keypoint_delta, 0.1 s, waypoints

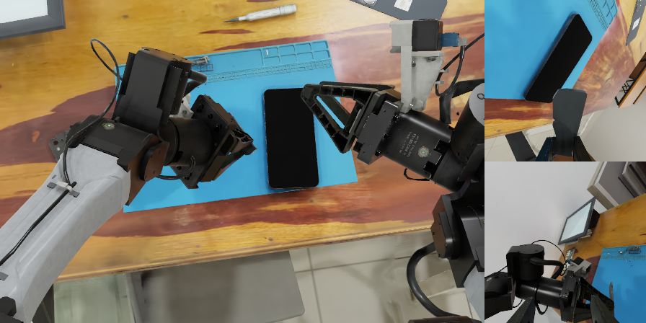R 74 557 285, -82 13 56, 44 77 46, 49. L -15 714 291, 62 74 27, 52 -65 56, 20. Camera 838, -2 94 35, 100 2 0

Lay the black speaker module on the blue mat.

R463521523485474418439486402 L447470452541415510566414537
